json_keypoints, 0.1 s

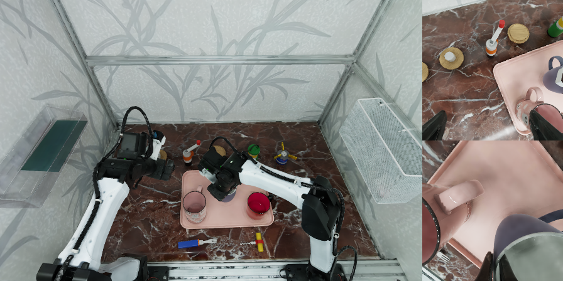R 267 23 116, 15 15 -98, 72 -69 1, 6. L 316 235 240, 58 -23 -78, -33 -94 3, 96. Camera -116 57 889, 64 -1 -77, -1 -100 0
{"right": {"points": [248.8, 5.7, 232.9, 257.5, 32.2, 115.5, 276.1, 14.4, 115.7]}, "left": {"points": [246.2, 262.7, 333.7, 296.8, 180.0, 242.2, 335.6, 289.1, 238.4]}}

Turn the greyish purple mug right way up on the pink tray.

{"right": {"points": [249.0, 4.4, 232.4, 259.6, 29.5, 115.1, 274.0, 15.7, 115.2]}, "left": {"points": [246.5, 262.1, 334.7, 296.7, 178.5, 243.9, 336.4, 287.4, 239.7]}}
